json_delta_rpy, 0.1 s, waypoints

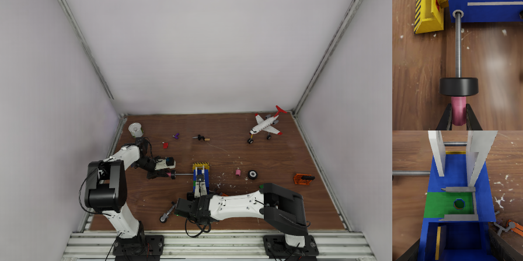R 195 47 55, 70 1 -71, 1 -100 0, 72. L 295 218 55, -1 -58 -81, -100 0 1, 17. Camera -110 37 879, 64 3 -77, 1 -100 -4

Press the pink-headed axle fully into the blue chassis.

{"right": {"position": {"x": 0.0, "y": 0.0, "z": 0.1}, "rotation": {"roll": 0.0, "pitch": 0.1, "yaw": 0.2}, "grip": 0.66}, "left": {"position": {"x": 0.9, "y": -31.6, "z": 0.1}, "rotation": {"roll": 0.6, "pitch": 0.4, "yaw": -0.1}, "grip": 0.17}}
